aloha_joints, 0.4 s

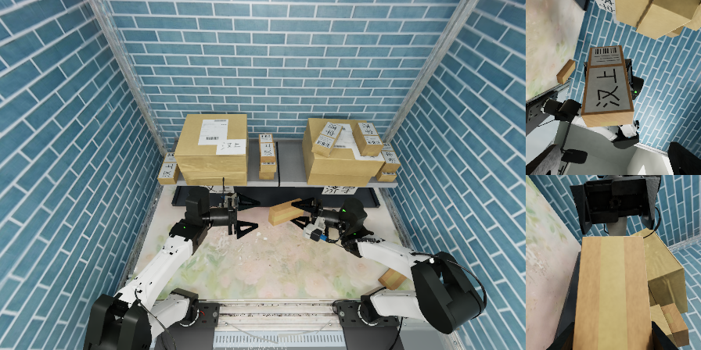R joints 22 77 30 46 -55 -67, 269 -48 240, 22 98 -1, 41 -9 91, 56. L joints -15 64 40 6 66 -93, 238 81 271, 13 -98 -13, 36 -7 93, 87. Camera -103 70 881, 64 -2 -77, -1 -100 2
[-0.257, 1.112, 0.694, 0.097, 1.152, -1.618, 0.93, 0.384, 1.346, 0.530, 0.804, -0.964, -1.166, 0.59]

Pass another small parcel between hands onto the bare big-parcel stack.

[-0.255, 1.150, 0.699, 0.091, 1.173, -1.625, 0.94, 0.388, 1.336, 0.541, 0.778, -0.964, -1.195, 0.16]
